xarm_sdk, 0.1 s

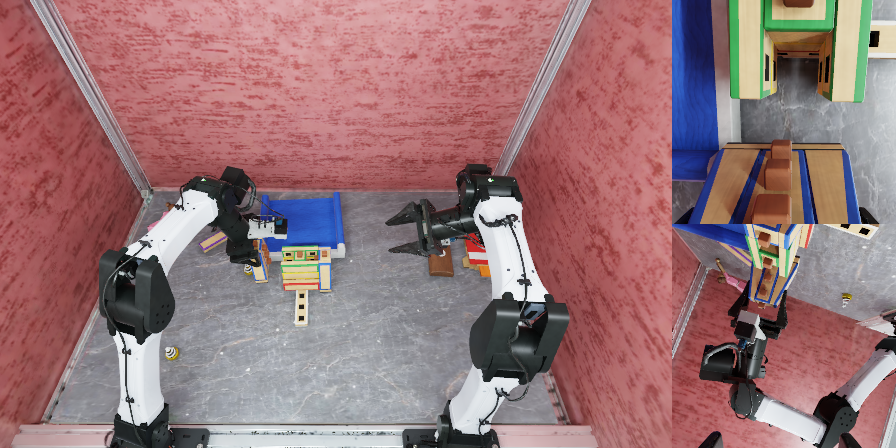R 340 -183 289, 11 86 -50, -95 -7 -32, 56. L 414 137 130, 7 -29 -95, -100 -7 -5, 74. Camera -126 -62 893, 64 0 -77, 0 -100 0
right.set_servo_cartesian([339.6, -182.8, 289.1, -147.6, 53.5, -58.9])
right.set_gripper_position(500)
left.set_servo_cartesian([414.1, 137.4, 129.5, -177.1, -17.4, -86.6])
left.set_gripper_position(657)

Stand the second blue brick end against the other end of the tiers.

right.set_servo_cartesian([339.7, -182.6, 289.3, -147.4, 53.5, -58.8])
right.set_gripper_position(508)
left.set_servo_cartesian([407.1, 129.2, 115.6, -180.2, -15.6, -87.2])
left.set_gripper_position(299)
